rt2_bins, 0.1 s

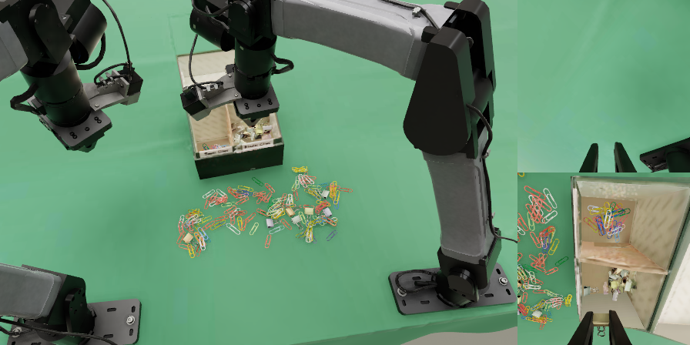R 306 3 136, 16 5 -99, 97 18 16, 16. L 243 274 174, 18 17 -97, -72 -65 -25, 17. Camera -151 33 622, 56 -6 -82, -10 -99 0

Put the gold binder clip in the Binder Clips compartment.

0 129 128 123 128 128 127 224 128 128 128 128 128 128 211
